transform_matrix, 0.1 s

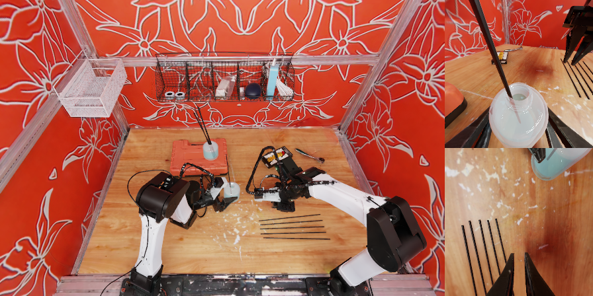R 273 -129 68, 13 26 -96, 99 -5 12, 16. L 345 35 40, 41 -90 -18, -91 -41 1, 68. Camera -130 69 877, 65 0 -76, 0 -100 0
right matrix: 0.020 0.991 0.135 0.273 0.963 -0.055 0.263 -0.129 0.268 0.125 -0.955 0.068; gripper: 0.016
left matrix: 0.078 -0.910 0.408 0.345 -0.157 -0.415 -0.896 0.035 0.984 0.006 -0.175 0.040; gripper: 0.068

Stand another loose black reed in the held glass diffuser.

right matrix: -0.053 0.998 0.018 0.251 0.995 0.051 0.084 -0.154 0.083 0.022 -0.996 0.052
left matrix: 0.078 -0.909 0.408 0.345 -0.157 -0.416 -0.896 0.035 0.985 0.005 -0.175 0.040; gripper: 0.059
